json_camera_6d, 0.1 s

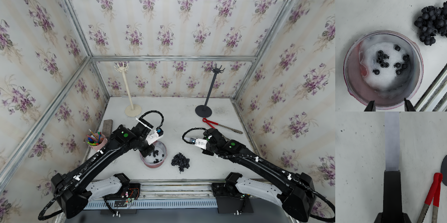R 211 188 815, -20 6 98, 25 -96 11, 18. L -90 198 735, 30 41 86, 60 62 -50, 31. Camera 874, 1 -65 -76
{"right": {"position": [0.211, 0.188, 0.815], "rotation": [-0.946, -0.271, -0.178, 0.254, -0.961, 0.113], "gripper": 0.018}, "left": {"position": [-0.090, 0.198, 0.735], "rotation": [0.742, -0.668, 0.059, 0.601, 0.624, -0.499], "gripper": 0.031}}

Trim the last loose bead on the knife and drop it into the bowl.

{"right": {"position": [0.254, 0.236, 0.824], "rotation": [-0.793, -0.605, 0.069, 0.588, -0.732, 0.346], "gripper": 0.012}, "left": {"position": [-0.089, 0.197, 0.731], "rotation": [0.748, -0.662, 0.055, 0.587, 0.620, -0.520], "gripper": 0.032}}
